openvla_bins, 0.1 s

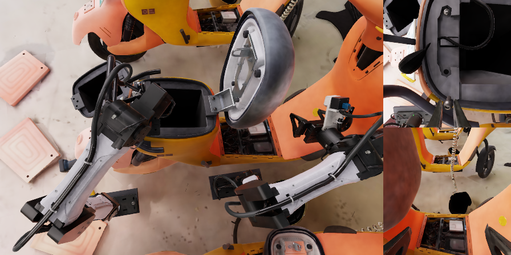R 360 -39 646, -18 -66 73, 98 -11 14, 92. L -149 -11 636, -15 -5 99, 99 -4 15, 12. Camera 1321, 8 -26 -96

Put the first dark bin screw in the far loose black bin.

128 128 128 128 128 128 255 120 132 117 132 134 140 15
